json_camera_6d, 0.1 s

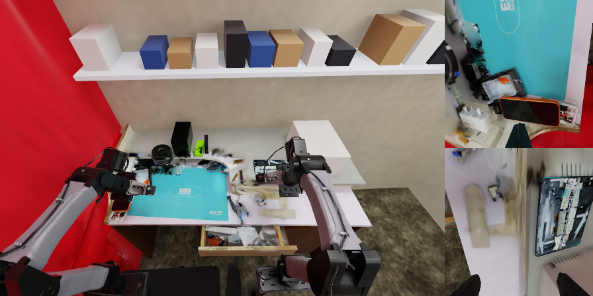R 234 139 736, 1 38 93, 0 -93 38, 75. L -345 162 741, 5 33 94, -12 94 -32, 0. Camera 844, 0 -67 -74
{"right": {"position": [0.234, 0.139, 0.736], "rotation": [-1.000, -0.001, 0.008, 0.004, -0.926, 0.376], "gripper": 0.075}, "left": {"position": [-0.345, 0.162, 0.741], "rotation": [0.991, 0.102, -0.085, -0.125, 0.938, -0.323], "gripper": 0.000}}

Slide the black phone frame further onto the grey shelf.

{"right": {"position": [0.234, 0.137, 0.736], "rotation": [-1.000, 0.001, 0.005, 0.001, -0.933, 0.359], "gripper": 0.075}, "left": {"position": [-0.345, 0.162, 0.741], "rotation": [0.991, 0.102, -0.084, -0.124, 0.938, -0.323], "gripper": 0.000}}
